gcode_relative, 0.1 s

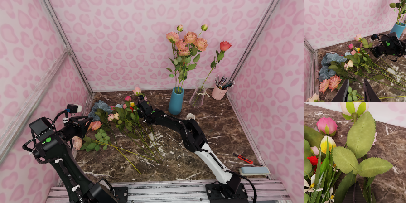R 507 125 58, 76 20 -62, 30 -95 6, 2. L 274 371 309, 84 -39 -38, -42 -91 1, 25. Camera -96 71 876, 63 -1 -77, -3 -100 -1

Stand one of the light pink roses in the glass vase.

T1 G91 G1 X3.9 Y3.4 Z22.9 A1.6 B-3.3 C-0.4 S0.0
T2 G91 G1 X0.0 Y0.0 Z0.0 A0.0 B0.0 C0.0 S24.9
